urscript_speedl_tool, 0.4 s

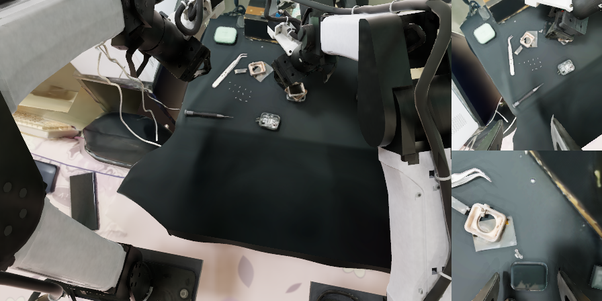R 90 657 439, -25 91 33, 82 2 57, 59. L -98 478 351, 30 91 29, 70 -1 -71, 49. Camera 681, -8 94 34, 100 9 0

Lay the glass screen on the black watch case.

speedl(in_tool([-0.005, 0.000, 0.012, 0.00, 0.00, 0.00]), a=5) # right
rq_move(88) # right
speedl(in_tool([0.000, 0.000, 0.000, 0.00, 0.00, 0.00]), a=5) # left
rq_move(118) # left
